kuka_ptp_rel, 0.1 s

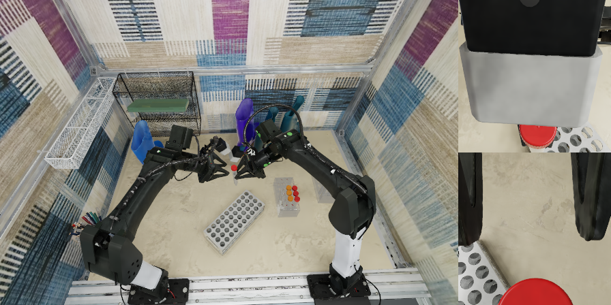R joints 29 111 106 -61 -49 -58, 322 25 228, -16 78 -60, 99 16 -5, 14. L joints -19 87 84 -49 46 41, 315 71 280, 16 -82 -55, -98 -22 3, 34. Camera -107 58 887, 63 -1 -78, -3 -100 -1

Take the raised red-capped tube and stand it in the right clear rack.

R: PTP_REL {A1 -1.73, A2 -2.73, A3 -3.19, A4 0.88, A5 0.18, A6 0.30}
R: GRIP(10.4)
L: PTP_REL {A1 0.41, A2 -0.23, A3 -0.05, A4 -0.39, A5 0.30, A6 0.26}
L: GRIP(34.4)
